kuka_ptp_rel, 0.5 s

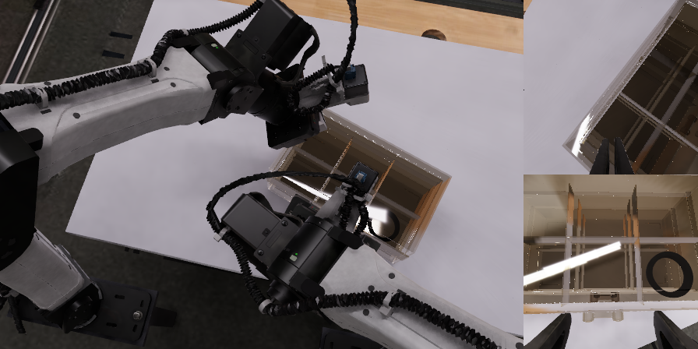R joints 62 72 39 -55 36 83, 173 -111 91, 53 -24 -81, -37 -93 4, 77. L joints -35 99 67 -25 22 32, 313 -63 119, 19 -60 -78, -96 -30 -1, 5. Camera 14 -40 709, 33 7 -94, 20 -98 0

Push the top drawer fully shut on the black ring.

R: PTP_REL {A1 -0.92, A2 0.16, A3 -0.09, A4 0.96, A5 0.17, A6 -1.26}
R: GRIP(77.8)
L: PTP_REL {A1 -0.05, A2 -0.02, A3 0.03, A4 -0.09, A5 -0.10, A6 0.00}
L: GRIP(6.2)
